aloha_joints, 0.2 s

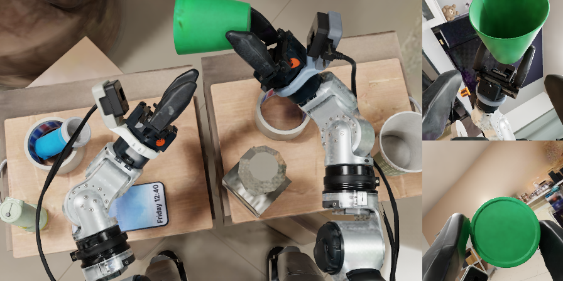R joints -50 -2 -28 40 36 25 55, 434 -44 324, 59 62 52, 78 -26 -56, 58. L joints -38 3 25 23 -62 60 -32, 387 22 276, 58 -73 37, -48 7 87, 75. Camera 150 31 920, 24 -4 -97, -15 -99 0
[-0.656, 0.059, 0.428, 0.399, -1.088, 1.054, -0.552, 0.99, -0.878, -0.043, -0.482, 0.700, 0.622, 0.434, 0.953, 0.76]

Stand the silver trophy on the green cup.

[-0.538, 0.133, 0.320, 0.287, -0.968, 0.983, -0.683, 1.00, -0.839, -0.084, -0.472, 0.595, 0.613, 0.522, 0.899, 0.23]
